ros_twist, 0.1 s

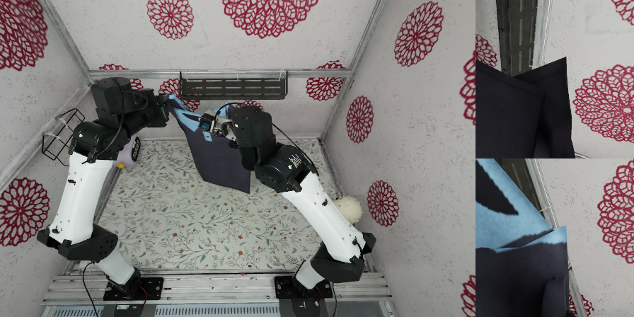R 327 -84 525, 98 12 -16, 18 -28 94, 12. L 404 137 530, 93 -30 -20, 26 16 95, 11. Camera -130 -67 875, 65 -1 -76, -1 -100 0

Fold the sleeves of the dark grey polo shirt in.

right_twist: {linear: {x: 0.000, y: 0.000, z: 0.000}, angular: {x: 0.00, y: 0.00, z: 0.00}}
right_gripper: {position: 0.009}
left_twist: {linear: {x: -0.004, y: 0.000, z: 0.002}, angular: {x: 0.00, y: 0.00, z: 0.00}}
left_gripper: {position: 0.009}
